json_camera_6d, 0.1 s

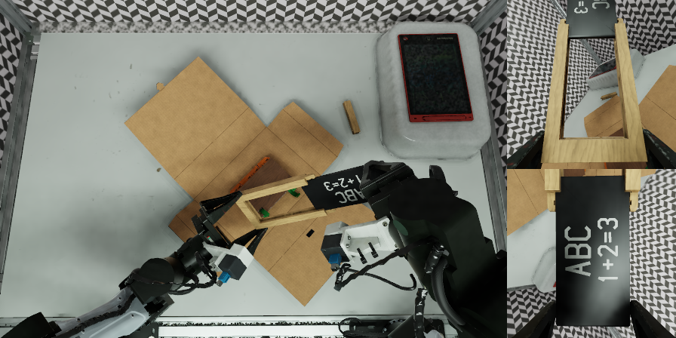R 186 24 533, -7 -46 88, -53 -74 -43, 68. L -8 81 670, 78 -61 10, 52 73 44, 84. Camera 851, 1 -25 -97
{"right": {"position": [0.186, 0.024, 0.533], "rotation": [-0.847, 0.496, 0.192, -0.527, -0.736, -0.426], "gripper": 0.068}, "left": {"position": [-0.008, 0.081, 0.670], "rotation": [0.339, 0.295, -0.893, 0.519, 0.733, 0.440], "gripper": 0.084}}

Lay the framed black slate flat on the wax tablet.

{"right": {"position": [0.170, 0.030, 0.546], "rotation": [-0.852, 0.495, 0.173, -0.518, -0.741, -0.428], "gripper": 0.066}, "left": {"position": [-0.007, 0.082, 0.669], "rotation": [0.334, 0.294, -0.896, 0.520, 0.735, 0.435], "gripper": 0.069}}
